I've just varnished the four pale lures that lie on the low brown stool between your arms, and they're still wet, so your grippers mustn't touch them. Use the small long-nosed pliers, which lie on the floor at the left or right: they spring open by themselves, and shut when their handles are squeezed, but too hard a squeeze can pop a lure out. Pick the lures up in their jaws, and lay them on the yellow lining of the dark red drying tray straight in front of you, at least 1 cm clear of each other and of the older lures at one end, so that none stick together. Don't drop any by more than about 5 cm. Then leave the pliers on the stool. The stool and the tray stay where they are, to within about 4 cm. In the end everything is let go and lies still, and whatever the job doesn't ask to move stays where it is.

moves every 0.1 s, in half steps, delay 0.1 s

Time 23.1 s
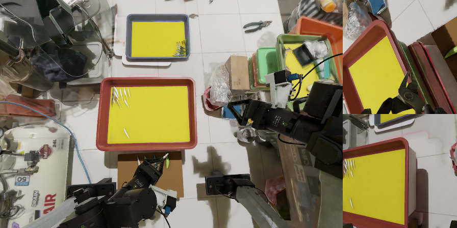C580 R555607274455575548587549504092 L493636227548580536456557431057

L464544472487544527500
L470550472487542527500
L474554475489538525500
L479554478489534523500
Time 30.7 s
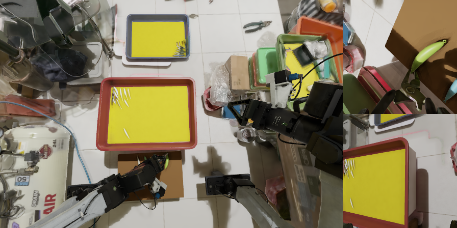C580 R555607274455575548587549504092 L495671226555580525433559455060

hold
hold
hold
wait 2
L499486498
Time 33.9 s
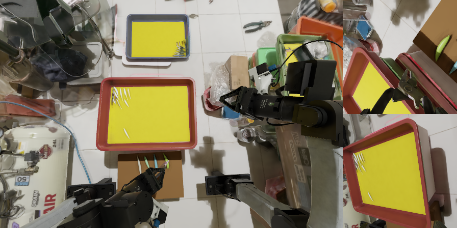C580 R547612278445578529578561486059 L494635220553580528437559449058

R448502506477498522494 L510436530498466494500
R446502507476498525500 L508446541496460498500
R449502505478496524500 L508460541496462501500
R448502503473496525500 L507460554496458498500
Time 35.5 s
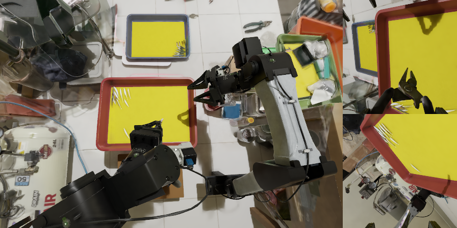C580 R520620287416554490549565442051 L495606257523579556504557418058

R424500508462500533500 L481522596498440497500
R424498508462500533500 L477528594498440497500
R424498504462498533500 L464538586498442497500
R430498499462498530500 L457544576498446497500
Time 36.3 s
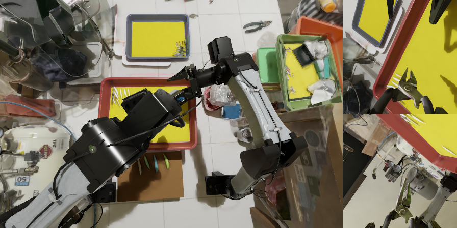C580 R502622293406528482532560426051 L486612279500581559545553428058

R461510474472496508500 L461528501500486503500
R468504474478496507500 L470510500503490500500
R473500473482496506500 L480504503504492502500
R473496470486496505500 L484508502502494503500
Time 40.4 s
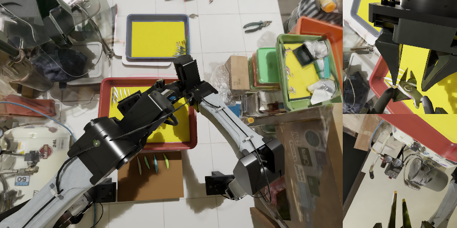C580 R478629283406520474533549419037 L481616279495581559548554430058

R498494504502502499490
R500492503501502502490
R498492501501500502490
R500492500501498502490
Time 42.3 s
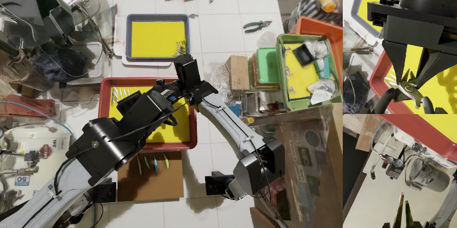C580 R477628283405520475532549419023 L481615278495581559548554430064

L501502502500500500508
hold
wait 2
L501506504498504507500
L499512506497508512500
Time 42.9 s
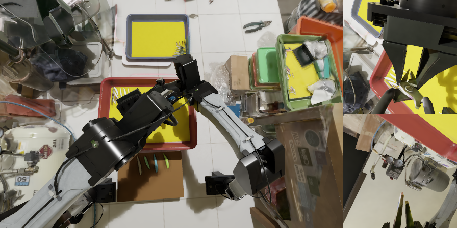C580 R477628283405520475532549419023 L481615278495581559548554430071

L499516508494514519500
L499520508493516525500
L499514508494514522500
L500508507496510515500
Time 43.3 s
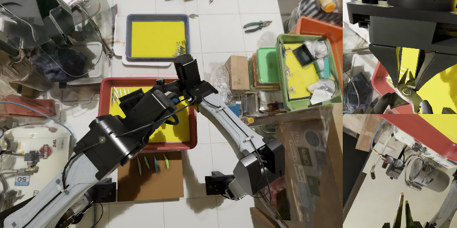C580 R477628283405520475532549419023 L481618279491582557539555426071

L500500507499508508500
L501498504500506507500
L501500504499506506500
L501498504499504506500
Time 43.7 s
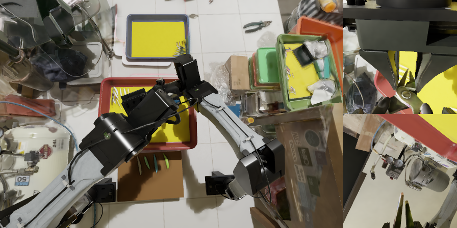C580 R477628283405520475532549419023 L481619280489582557533557424071

hold
hold
hold
hold
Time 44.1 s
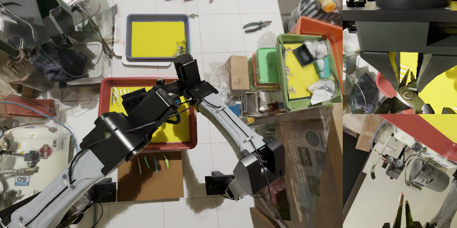C580 R477628283405520475532549419023 L481619280489582557532557424071

hold
hold
hold
hold
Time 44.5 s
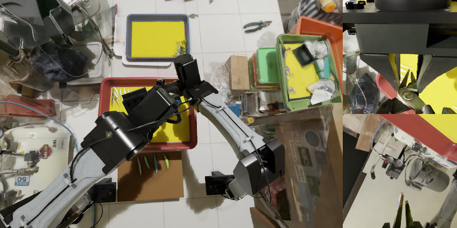C580 R477628283405520475532549419023 L481619280489582556531557424071

L500502500500500500493
L498502501500500500493
L498502501500500500495
hold
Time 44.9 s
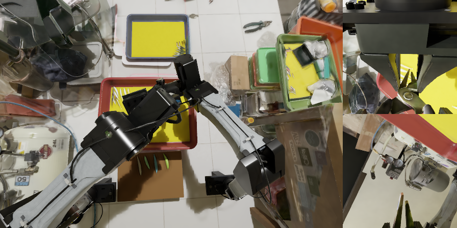C580 R477628283405520475532549419023 L481619280489582556531557424065

hold
hold
L499502498500498500488
L499502498500498500488
L500502500500498500494
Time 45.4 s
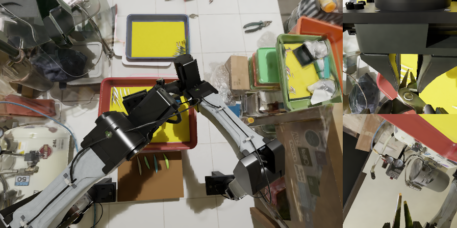C580 R477628283405520475532549419023 L481619280489582556531557424058

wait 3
L500502500500498500507
L500502500
hold
hold
R500502500500500500528
R500500500499500498528
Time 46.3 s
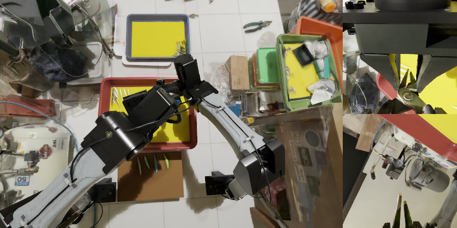C580 R477628283405521475532550419029 L481619280489582556531557424057

R500502500499500498515
R500504500 L499496498
R500508497 L499496498
R502508499 L499496498
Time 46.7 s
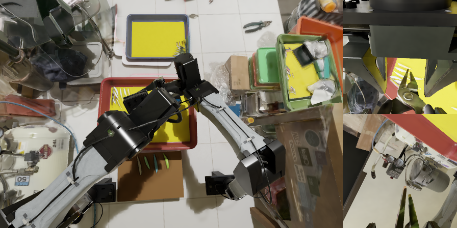C580 R477627283405520475532550420050 L481620280488582556532557424057

R528502507 L499496498
R555496514 L499496498
R574488510505504496540 L499496498
R586482506512508496540 L499496498
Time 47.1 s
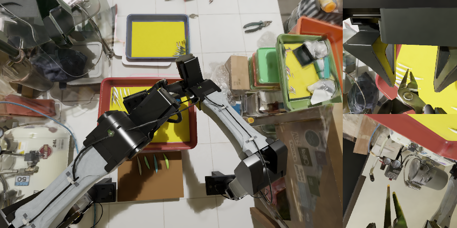C580 R484629283406524474534542416071 L481620280488582556532557424057

R580480494516508495521 L499496498
R576488479516510488500 L495496486500510500500
R575508467512516479500 L491494477497518500500
R567526466505516476500 L490490473497520500500
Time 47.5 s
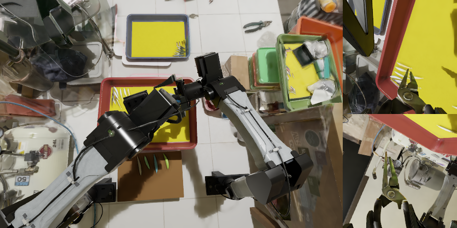C580 R497622279406529481531546417092 L480621279487582555528556422057

R568536465500520470500 L487480462498528497500
R572542462498522467500 L484480455498536497500
R564542468495522469500 L488486457496534498500
R565540467496522468500 L489488454494538499500
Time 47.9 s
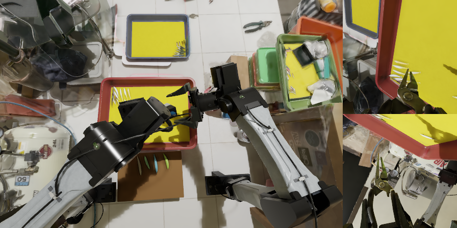C580 R507622272409541490529544415092 L477619273495583555516556418057

R569544462492524466500 L490496453494540499500
R561544468492522469500 L491500457494536499500
R564542468494524468500 L491496454493538498500
R570546461491526464500 L490496453492542499500
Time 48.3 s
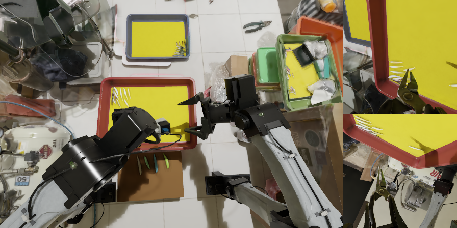C580 R515622265415552499526542413092 L475619267503584554500554416057

R562546467488524467500 L492500459493536498500
R565542467490526465500 L495500456493540498500
R570548464487528465500 L493504450493542498500
R562548469486526468500 L496504458493536498500
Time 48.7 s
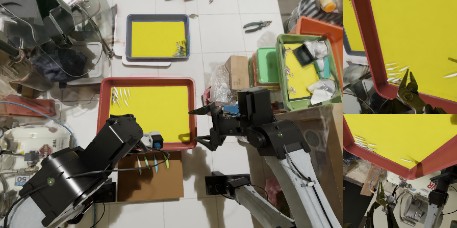C580 R525623258423564508523538410092 L471619260510587549483550415057

R565544467488528467500 L497502455493540498500
R570548461486530463500 L496506451493542498500
R562548467485528469500 L498508457493536498500
R566544469488528467500 L497508452493540498500
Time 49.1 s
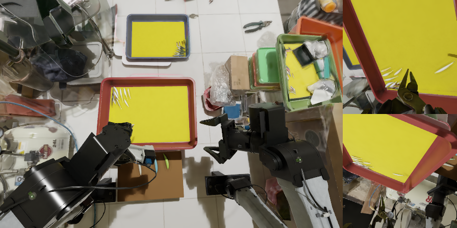C580 R532624251433572514519536408092 L470620255516588545470548418057

R572548462486532463500 L497512448492544499500
R564546468486528468500 L497512455492538499500
R562540472488528469500 L497514448492542499500
R562544472485528469500 L496522441490546500500
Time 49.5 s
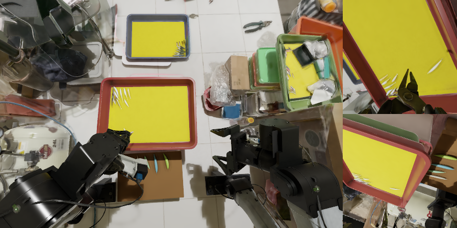C580 R540624245444580521514534407092 L468621249523589540455546424057

R547544480485522476500 L495530432488552501500
R532538494487516482500 L495530429487554499500
R521538502486512488500 L498538430487556499500
R517538503483510490500 L502542429487558499500
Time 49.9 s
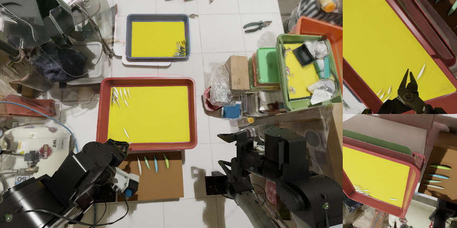C580 R545625241452584525510533406092 L465626239529591529434541436057

R516536501484510492500 L507554428487558499500
R513536501484510492500 L510564429487558499500
R510528500488508494500 L519574439488552497500
R506518501492504496500 L529572452491544494500
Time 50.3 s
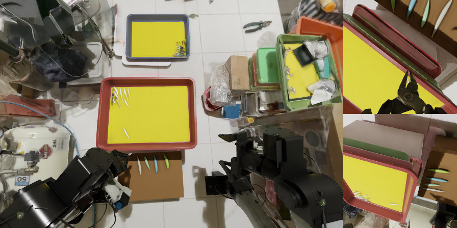C580 R546628241455586523508530405092 L464634231530594518421535450057

R503510500 L529564459491536494500
R501504502 L524554462491528494500
L523542471492520493500
L522536476492514493500
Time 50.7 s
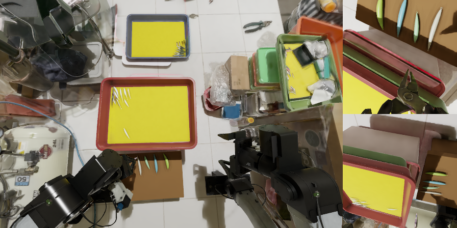C580 R547630242457588521507526404092 L466645227532594511413534464057

L520530480492510493500
L519528481491508494500
L517526480492508496500
L517526480490506497500
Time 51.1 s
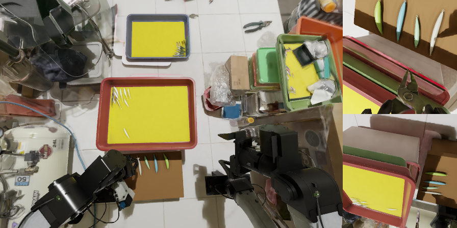C580 R547630242457588521507526404092 L468649227533594510413535466057

L516526481490506497500
L515526484490506497500
L514522485492504496500
L513518483492504496500
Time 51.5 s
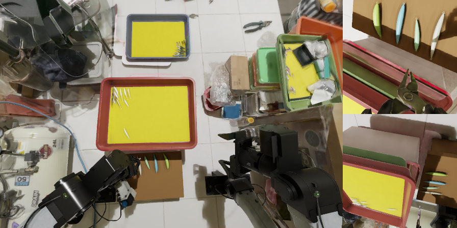C580 R547630242457588521507526404092 L469651226533594510412535467057

L510514483492504496500
L511510485492504496500
L511510485492504496500
L511508485492504496500
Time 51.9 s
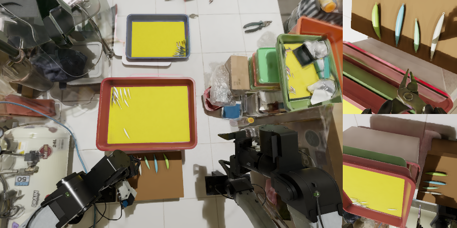C580 R547630242457588521507526404092 L469652226533594510412534467057

L511508485492504496500
L508508487492502496500
L506506491493502498500
L504502495
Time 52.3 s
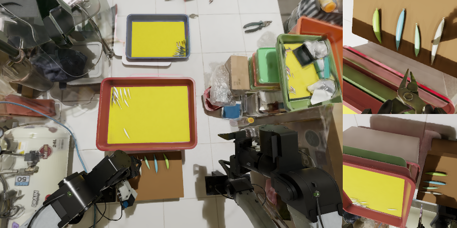C580 R547630242457588521507526404092 L470653225535594506412535468057

hold
hold
hold
hold
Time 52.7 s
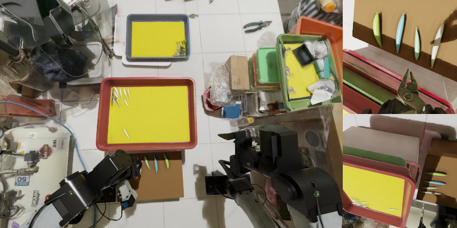C580 R547630242457588521507526404092 L470653224535594505412535468057

L498498501502498499514
L498498501502498499506
hold
hold
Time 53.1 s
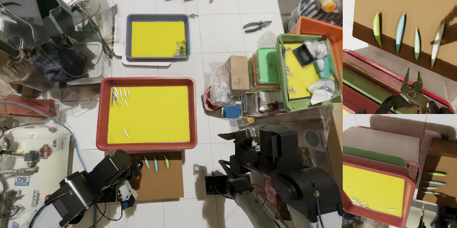C580 R547630242457588521507526404092 L470653224535594505412535467064

hold
hold
hold
hold
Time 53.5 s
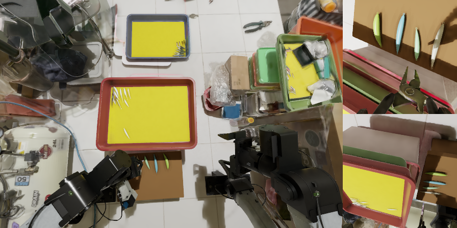C580 R547630242457588521507526404092 L470653224535593505412535467064

hold
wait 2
L498506501502500496500
L497510500505500489500
L495520496507502480500
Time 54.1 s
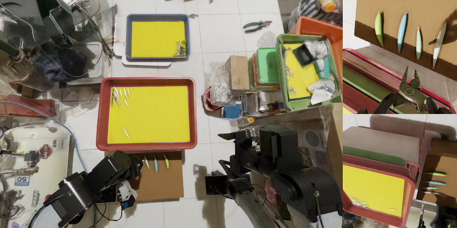C580 R547630242457588521507526404092 L471654224538592507413538468064

L492524493509502471500
L494532492508504470500
L500536490506506468500
L511540492500508480500
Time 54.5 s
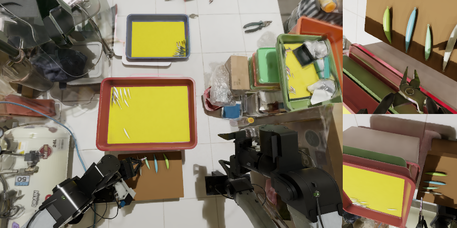C580 R547630242457588521507526404092 L470659225554583516423556471064

L517538490496508491500
L522532493496506498500
L518528494496504501500
L514526492494502502500
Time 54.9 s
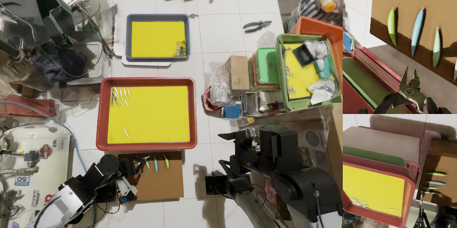C580 R547630242457588521507526404092 L473664225558580516425560472064

L510522497
L510522497
L510522497
L510522497
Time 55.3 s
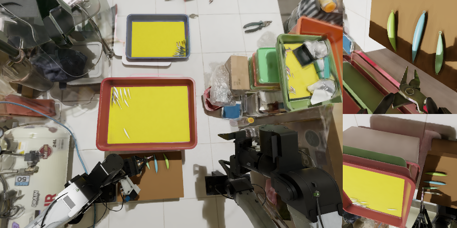C580 R547630242457588521507526404092 L475666226559580515425560472064

L506520498
L503516498
L500512497
L500510497
